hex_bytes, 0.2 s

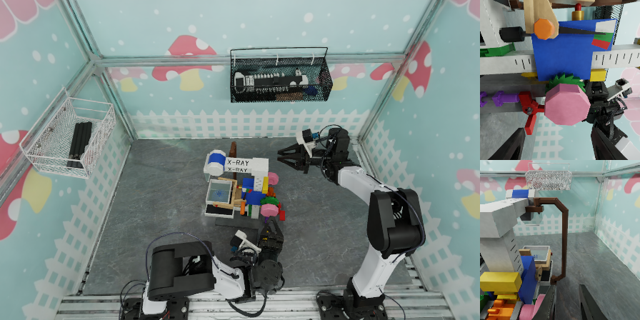R 143 629 536, -99 6 11, 11 0 99, 25. L 98 729 331, 13 1 99, 8 -100 0, 70. Camera 892, 0 77 63, 100 0 0

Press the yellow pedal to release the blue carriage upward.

800800800800800800BED7FF80080780D7F18093F1
